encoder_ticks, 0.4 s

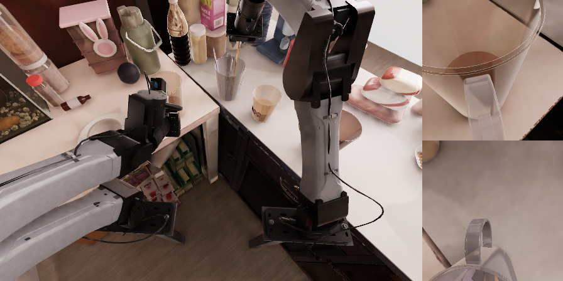R joints 19 131 132 -66 1 17, 511 -45 175, 40 12 -91, 5 -99 -11, 28. L joints -23 51 14 2 -18 -13, 274 157 102, 83 -2 -55, -2 -100 1, 36. Camera -83 3 553, 52 4 -86, 5 -100 -2
2268,3542,3555,1294,2059,2246,28,1783,2632,2207,2068,1842,1900,36

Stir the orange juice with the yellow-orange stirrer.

2268,3542,3552,1296,2059,2246,0,1783,2632,2207,2068,1842,1901,10
